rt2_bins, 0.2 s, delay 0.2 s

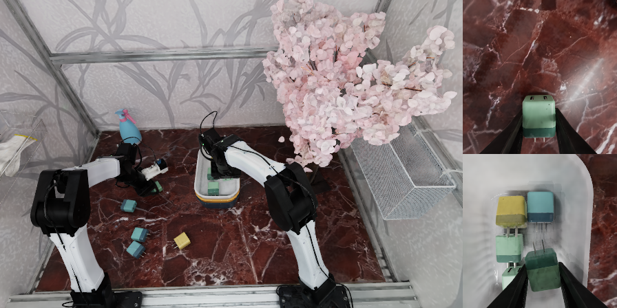R 407 -58 102, 33 -3 -94, -1 -100 2, 45. L 404 237 22, 20 -30 -93, -81 -58 1, 41. Camera -122 -76 873, 63 0 -78, -3 -100 -2

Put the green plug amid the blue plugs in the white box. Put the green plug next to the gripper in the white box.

0 128 128 128 128 127 129 243 128 128 130 128 127 128 255
